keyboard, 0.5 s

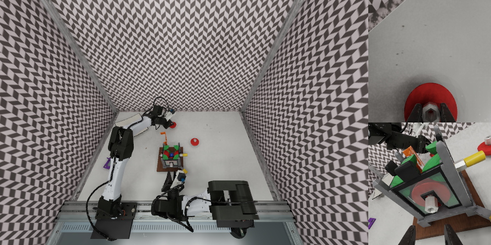R -74 693 207, -15 21 97, 86 51 2, 30. L -104 747 609, 56 71 43, 61 -1 -79, 19. Camera 799, -1 77 63, 100 1 0

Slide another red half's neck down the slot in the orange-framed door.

L> r40 s1 x14
